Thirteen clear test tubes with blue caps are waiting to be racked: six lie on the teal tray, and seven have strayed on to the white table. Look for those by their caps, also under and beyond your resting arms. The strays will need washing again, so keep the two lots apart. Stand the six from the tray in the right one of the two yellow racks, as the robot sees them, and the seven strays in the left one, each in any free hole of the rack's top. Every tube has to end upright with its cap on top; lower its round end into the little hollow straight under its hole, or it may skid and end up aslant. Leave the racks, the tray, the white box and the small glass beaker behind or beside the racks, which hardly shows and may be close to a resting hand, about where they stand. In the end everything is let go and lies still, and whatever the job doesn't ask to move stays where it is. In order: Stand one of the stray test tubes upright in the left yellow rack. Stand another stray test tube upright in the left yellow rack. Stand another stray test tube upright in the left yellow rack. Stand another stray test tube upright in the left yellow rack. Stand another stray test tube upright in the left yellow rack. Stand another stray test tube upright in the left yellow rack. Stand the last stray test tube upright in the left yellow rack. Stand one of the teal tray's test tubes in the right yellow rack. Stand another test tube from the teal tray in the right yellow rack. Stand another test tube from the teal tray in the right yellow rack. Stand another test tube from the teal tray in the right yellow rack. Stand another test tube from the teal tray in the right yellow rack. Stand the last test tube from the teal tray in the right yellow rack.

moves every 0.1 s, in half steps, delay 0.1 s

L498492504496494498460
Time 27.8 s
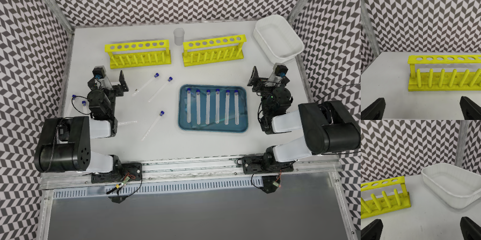C573 R586676358507510599599507492092 L428678353491516598600499509092

L493486507493488497460
L484484511481474494460
L478482513472462488480
L468502510459450483489
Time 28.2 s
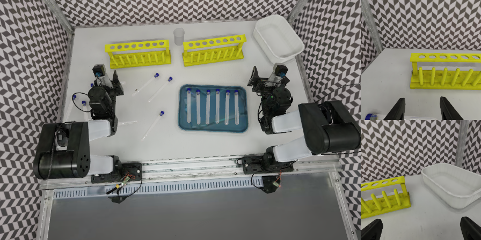C573 R586676358507510599599507492092 L427675355484522596599498517034

L460530499445444477500
L453552489436438472500
L452554480434436468500
L451554476435432463500
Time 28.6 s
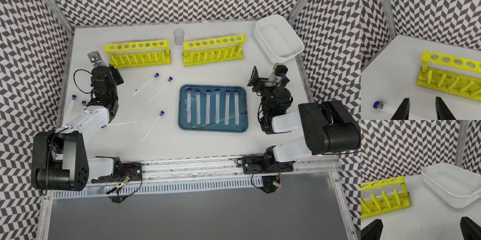C573 R586676358507510599599507492092 L423675359466545583591493541033

L451558471432432459500
L452560463434430451500
L453556457435428445500
L457554452440426439500
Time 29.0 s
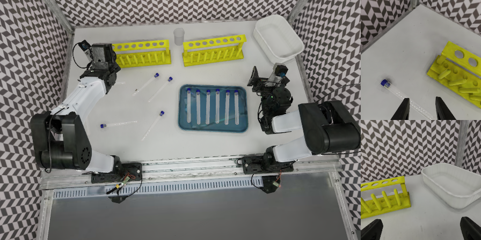C573 R586676358507510599599507492092 L416679362458573554571489569033

L466550451445428431500
L474548450451430427500
L481542452458430422500
L489538454465432419500
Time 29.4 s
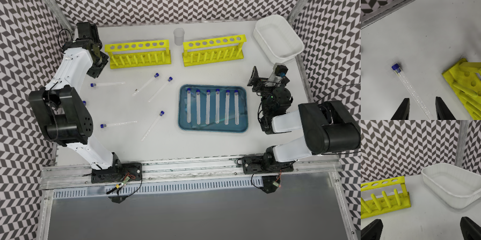C573 R586676358507510599599507492092 L408684361472593525539487591033

L497532461473436419500
L505534462480444426500
L511536468485450433500
L519534472489464449500
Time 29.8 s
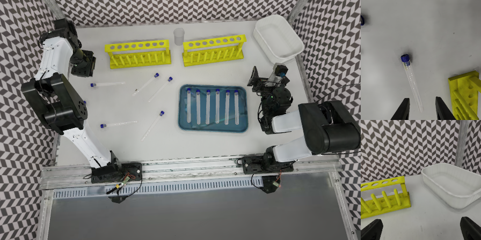C573 R586676358507510599599507492092 L404690358500599514505486599033

L520532483491476462500
L519520489493486476500
L516514489492492486500
L511510485493494490500
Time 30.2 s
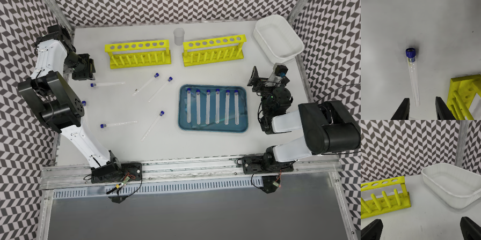C573 R586676358507510599599507492092 L405692357511598514494486599033

L509510484493496493500
L507510483491496494500
L506508484491496494500
L504508485492496496500
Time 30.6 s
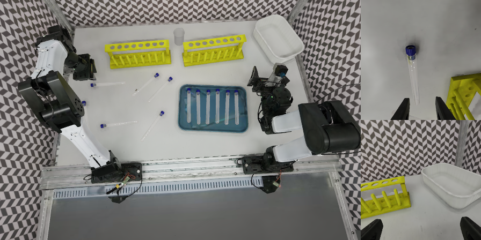C573 R586676358507510599599507492092 L406693357512598514493487599033

L504508488492498496500
L502506489493498497500
L503506493
hold
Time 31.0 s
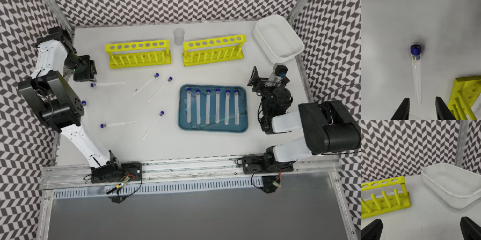C573 R586676358507510599599507492092 L406694356514598511492490599033

hold
L500498503
L498496504
L498496504
L498496504
L498496504
L498496504
L498498504
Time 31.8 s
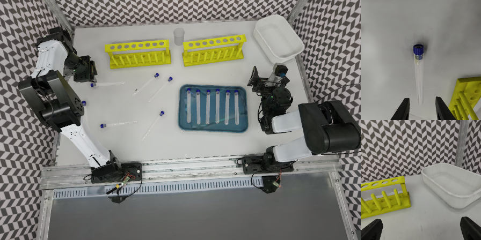C573 R586676358507510599599507492092 L406694355514598510491491599033

hold
hold
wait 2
L500510500499502498509
L501522502496502498509
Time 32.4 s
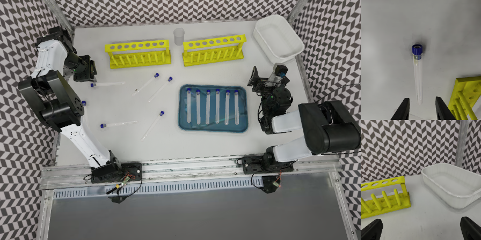C573 R586676358507510599599507492092 L406694356514598511491491599037

L503546500490502497505
L503564500488504496500
L504568502489504495500
L503564505492504496500
